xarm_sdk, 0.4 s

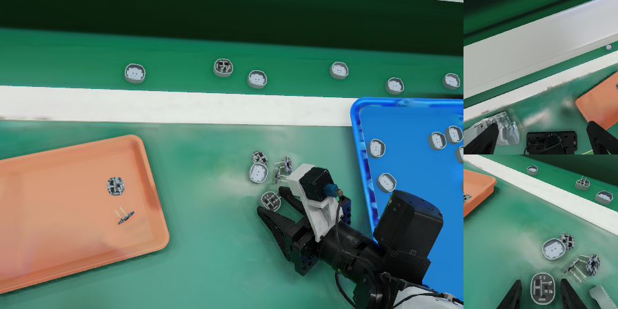R 255 -187 20, 44 71 -54, 85 -53 -1, 43. L 189 353 302, 47 -1 -88, 0 -100 1, 94. Camera 0 1 705, 40 -15 -90, 25 -93 26
right.set_servo_cartesian([255.4, -186.7, 19.9, -178.8, -57.0, 57.0])
right.set_gripper_position(384)
left.set_servo_cartesian([189.2, 353.4, 302.1, 179.6, -28.0, 0.0])
left.set_gripper_position(848)

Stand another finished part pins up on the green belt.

right.set_servo_cartesian([256.2, -188.7, 15.6, -179.0, -56.2, 56.5])
right.set_gripper_position(377)
left.set_servo_cartesian([189.2, 353.3, 302.2, 179.6, -28.0, 0.0])
left.set_gripper_position(850)
